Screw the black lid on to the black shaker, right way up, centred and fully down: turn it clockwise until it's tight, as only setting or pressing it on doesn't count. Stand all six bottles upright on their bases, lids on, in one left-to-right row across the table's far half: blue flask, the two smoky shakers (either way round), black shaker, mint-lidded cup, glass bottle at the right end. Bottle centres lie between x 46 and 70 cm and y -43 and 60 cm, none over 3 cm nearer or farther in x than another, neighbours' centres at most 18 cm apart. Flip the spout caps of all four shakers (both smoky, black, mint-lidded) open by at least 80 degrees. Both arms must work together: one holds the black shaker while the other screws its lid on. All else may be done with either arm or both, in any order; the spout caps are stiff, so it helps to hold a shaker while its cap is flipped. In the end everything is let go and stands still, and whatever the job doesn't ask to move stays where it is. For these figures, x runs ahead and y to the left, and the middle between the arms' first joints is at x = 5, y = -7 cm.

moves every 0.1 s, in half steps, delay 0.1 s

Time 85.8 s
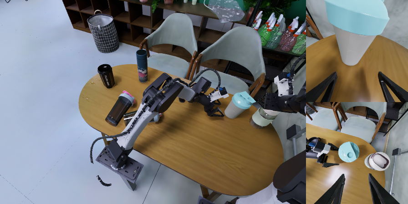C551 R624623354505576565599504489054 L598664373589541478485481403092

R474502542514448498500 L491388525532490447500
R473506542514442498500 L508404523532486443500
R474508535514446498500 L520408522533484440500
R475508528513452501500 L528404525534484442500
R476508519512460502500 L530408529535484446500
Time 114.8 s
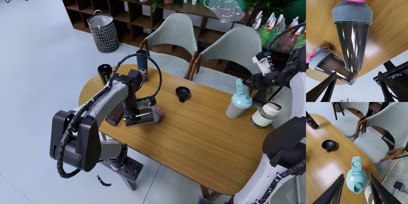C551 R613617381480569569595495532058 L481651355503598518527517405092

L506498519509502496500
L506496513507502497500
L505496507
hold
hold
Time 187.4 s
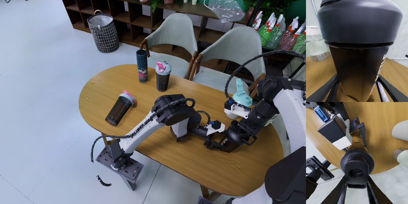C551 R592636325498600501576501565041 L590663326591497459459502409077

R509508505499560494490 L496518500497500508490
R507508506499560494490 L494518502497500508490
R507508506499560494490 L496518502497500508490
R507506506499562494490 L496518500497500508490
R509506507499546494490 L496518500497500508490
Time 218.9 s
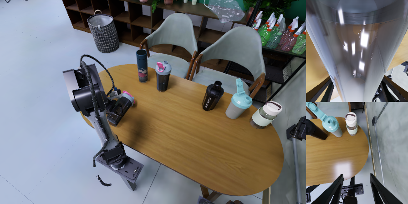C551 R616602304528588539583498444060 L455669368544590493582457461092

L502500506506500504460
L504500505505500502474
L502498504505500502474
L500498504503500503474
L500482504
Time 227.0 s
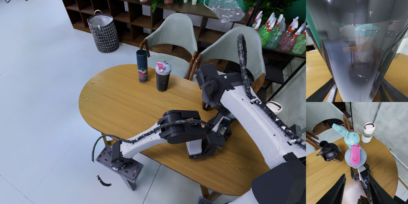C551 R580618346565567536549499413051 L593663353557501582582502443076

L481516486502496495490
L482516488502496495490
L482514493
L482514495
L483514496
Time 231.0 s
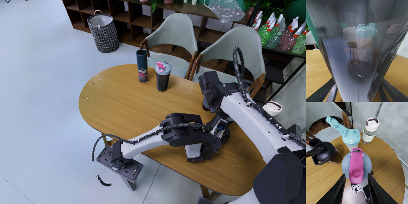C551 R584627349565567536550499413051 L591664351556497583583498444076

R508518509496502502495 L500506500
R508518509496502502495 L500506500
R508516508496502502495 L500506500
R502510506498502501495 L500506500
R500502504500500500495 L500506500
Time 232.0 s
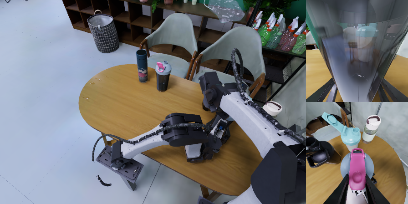C551 R585630350565568534549497413035 L591664351556497583583498444076

R499496503502500499495 L499506498
R499496503502500499495 L500506500
R499496503502500499495 L500506500
R499496503502500499495 L500506500
R499496503502500499509 L499506498
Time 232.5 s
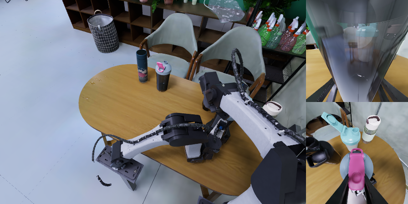C551 R585630350565568534549497413032 L591664351556497583583498444076

R504486505 L500506500
R509474507 L500506500
R518460512 L500506500
R527446517 L501506497
R541440524 L501506497
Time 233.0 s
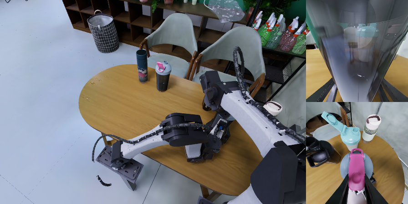C551 R586629350563570533549497413033 L590664351555497583583498445076

R552440530507502495500 L501506497
R561448535506502493500 L499506498
R563460536503500492500 L501506497
R563476536501500493500 L499506498
R558488534502498495500 L499508498
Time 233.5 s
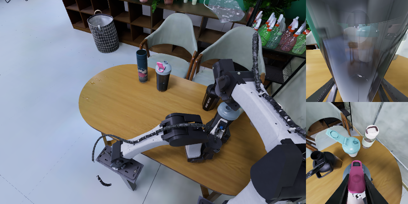C551 R594621355563570533549498413033 L591664351555497584584499445076

R553494532505500496500 L499508498
R545500529505500496500 L499508498
R540506526 L499508498
R534508524 L498508496
R531510521 L498508496
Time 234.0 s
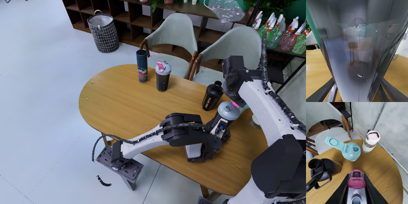C551 R600621358563570534550498413033 L591664351555497583584499445076

R528512520 L499508498
R528514520 L499508498
R528514520 L498508496
R525512518 L498508496
R522510515 L499508498
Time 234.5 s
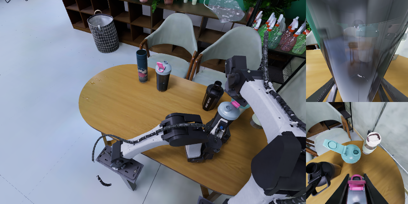C551 R603622360563569534550498413033 L591664351555497584584499445076

R516508513 L499508498
R516506511 L499508498
R514506512 L498508496
R514506512 L499508498
R513506510 L499508498
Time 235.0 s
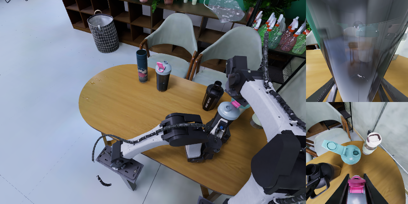C551 R604622360563569534550497413033 L591664351555497584584499445076

R510504509 L499508498
R507502506 L498508496
R504500505 L498508496
L498508496
L499508498
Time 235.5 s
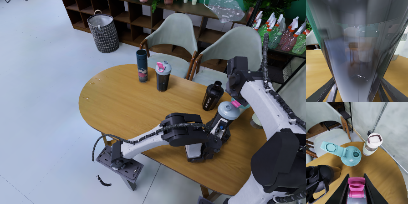C551 R606623362564569534549498413033 L591663351555497584584499445076

L499508498
R499496498 L499508498
R499496498 L498508496
R499496498 L498508496
R497496499 L499508498
R499496498 L497508499
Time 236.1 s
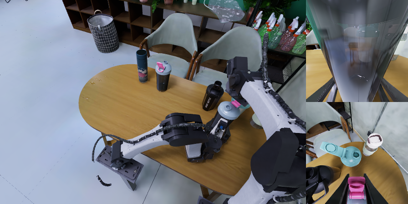C551 R606624362564569534549498413033 L591663351555497584584498445076

R499496498 L497508499
R499498498500500500523 L498508496
R502502499500500500523 L498508496
R499506494496500502514 L498508496
R497512488493500503500 L499508498
R482492477490498502500 L499508498
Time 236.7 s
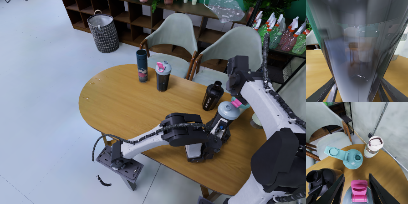C551 R607622364565566537548501412055 L591663351555497584584498445076

R470470471488498503500 L499508498
R456446464489498505500 L498508496
R448424459491498504500 L498508496
R447438458489498505500 L499508498
R458464427480492509500 L500488500
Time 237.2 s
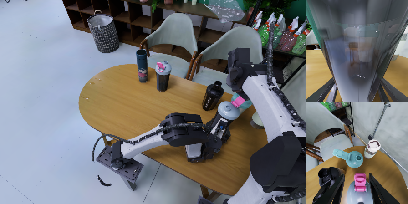C551 R603612363566564539549503413055 L591663351555497584584498445076

R470484400474486511500 L500468500
R473488381471480513500 L500450500
R476490373471476515500 L487434499501496493490
R479498376472474516500 L473418498502490480490
R484516378469474518500 L462400499504484468490
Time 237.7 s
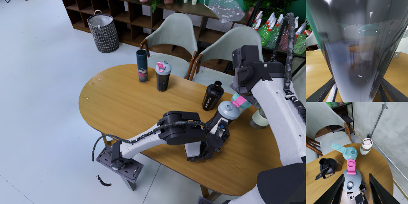C551 R600605350562567539554499416056 L588663351553501585584504447076

R486524406470478517500 L471398499503486466490
R480524439476482515500 L461390506503488462490
R475524463481486512500 L451378512504490455490
R477524471483488512500 L436368519505488450490
R478520470485490511500 L462368514506494447490
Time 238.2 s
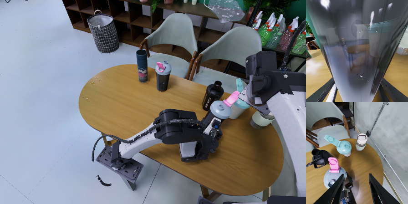C551 R601605339557572539560495420056 L577663352544504590589510456076

R479514472487492510500 L465362530506492443490
R481514471487494510500 L464356544506492439490
R484512472488496507500 L476356536507496436490
R487508480492496506500 L497356523509500435490
R492506486493498503500 L497354523510500432490
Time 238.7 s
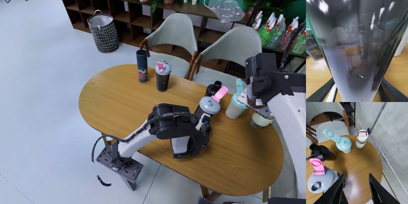C551 R599607337554576537563493422056 L565662358536505593592514464076

R497504493 L501358517509502435490
R499504498 L503358516509504435490
L500358535511500434490
R502500504 L491360554512498436490
R502498504 L495364548512500436490
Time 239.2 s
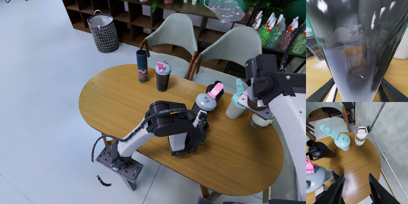C551 R598608335553577535563492423056 L561660362532505595594514468076

R502498504 L493362555512500438490
R502498504 L510364533514506437490
R502498504 L512366547516504441490
R502498504 L506372565517502443490
R502498504 L503372584516498445490
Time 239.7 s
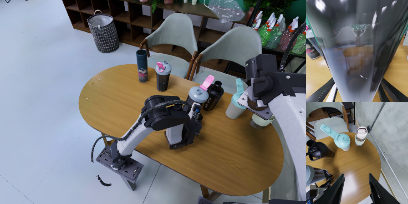C551 R598608335553577535563492423056 L554659372524505597596514475076

R502498504 L516370563519502444490
R502498504 L531366537520508441490
R502498504 L535370541521510443490
R502498504 L532376565520508446490
R502498504 L532374558522506445490
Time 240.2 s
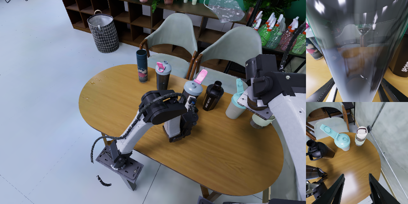C551 R598608335553577535563492423056 L551659383518508598597516481076

L526380570523504447490
L531386547522508449490
L535396561522508451490
L533404577521506454490
L533406582521506454490
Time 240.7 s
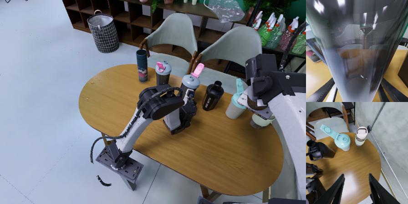C551 R598608336553577535563492423056 L549659394514509599598515485076

L534414583522508456490
L539418579523508457490
L542410558525510457490
L539430540524512459490
L534448524522512464490
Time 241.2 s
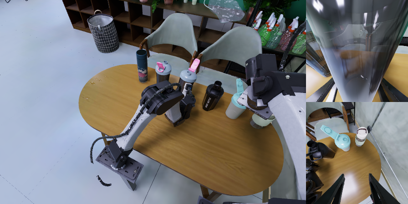C551 R598607336553577535563492423056 L549663407510509599598514489076

L535452520520512465490
L531462515517514469490
L526470510517514473490
L526478510515514474490
L526480510512514477490
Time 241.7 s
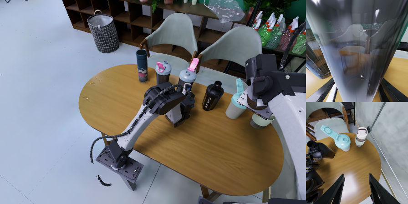C551 R598607336553577535563492423056 L550663409509503599599507490076

L525484509510514483490
L525490507507514486490
L525496507507514486490
L524500505505514487490
L524506505504514489490
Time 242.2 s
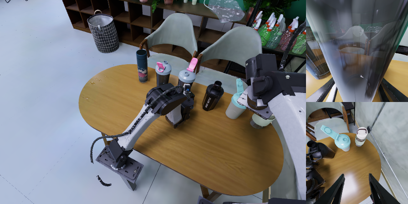C551 R598607336553577535563492423056 L551663409509500600600503491076

L524506505503514492490
L523504503501514493490
L523504503500514496490
L523504503500516496490
L523504503500516496490
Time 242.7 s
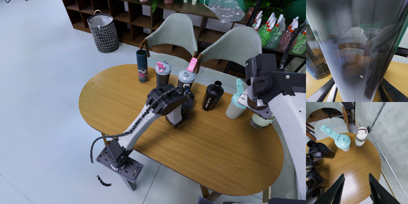C551 R598607336553577535563492423056 L551664409509498600600501491076

L522504501500516496490
L523504503500514496490
L523504503500514496490
L522504501500516496490
L520504502500516496490
L522504501500516496490
L522504501500516496490
L522504501500516496490
R516494476497498503537 L522500501500516496490
R531486450494496507537 L522496501500516496490
R536482437491494510520 L522494501500516496490
R533478420490490513500 L522492501500516496514
R524478415488486514500 L520494502500514496505
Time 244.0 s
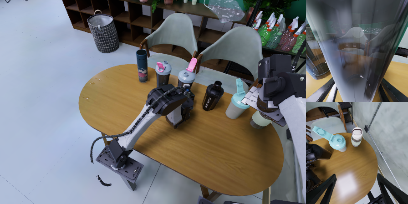C551 R605606331553579533562491422092 L551664409509498600600501491076

R518484420488484514500 L520492502500514496500
R517486419489482516500 L525456507510514483509
R515488419489482516500 L525454507511512484512
R512488423489482516500 L525454507511512484508
R496492450492482512500 L517450479512510486500
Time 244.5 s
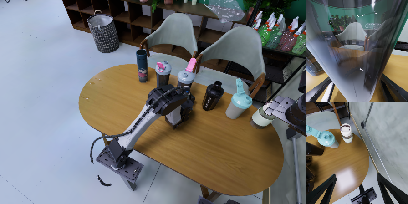C551 R614602315547583529563491423092 L551669409512504599599505488092

R483498475495482509500 L511446454510506487500
R476504491497486508500 L498440429510504487500
R478504494499488507500 L495434413510500487500
R482502495501492506500 L495430424511498484500
R482500495501492506500 L486420438502496490500
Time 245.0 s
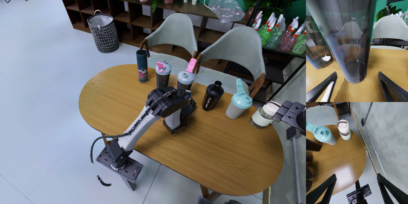C551 R615601311544585528567490426092 L551669398518506598598508481092

R487500495502496504500 L474412450491494495500
R489500496 L463398459486492497500
R495500498 L460394467484492498500
R497504499 L450410474481492502500
R500506500 L440426478477492508500
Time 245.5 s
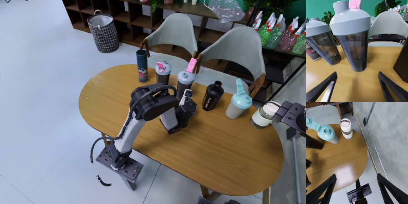C551 R613601310542586531569492428092 L546657389518517597597514479092

R500506500 L436430482476492510500
R500506500 L432428484476494510500
R501504502 L446446491485494505500
L447444493486494504500
L447438494486494504500
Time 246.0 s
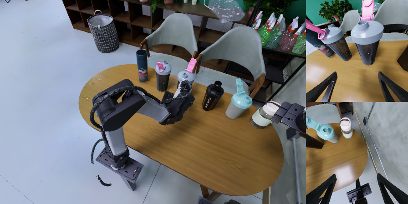C551 R613601310541586530569492428092 L535646385514534593595523477092

L454430498488494498500
L452406501493494494500
L449404498491494495500
L448410496492494497500
L444406496492496497500
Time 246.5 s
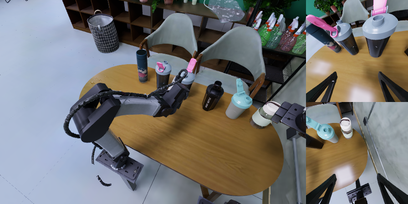C551 R613601310541586530569492428092 L524639383509548587592529475092

L440408493491496499500
L435408491492496501500
L434402489492498501500
L434404487492500501500
L433406485493500503500
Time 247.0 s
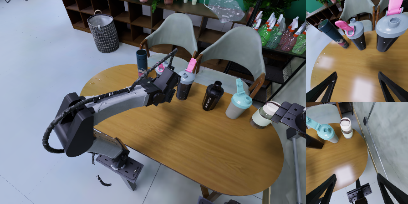C551 R613601310541586530569492428092 L511628381504559581591532473092

L456424489
L455426487498502501500
L448424485498500501500
L440410487500498500500
L455414491505500496500
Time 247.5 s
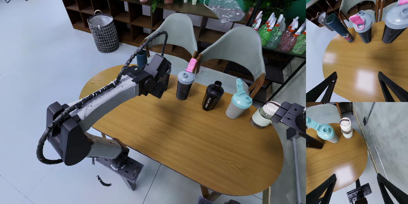C551 R613601310541586530569492428092 L500620378499568573588535468092

L463424490506500498500
L467436490506500498500
L469436494509500496500
L472436497511498495500
L478436499515498494500
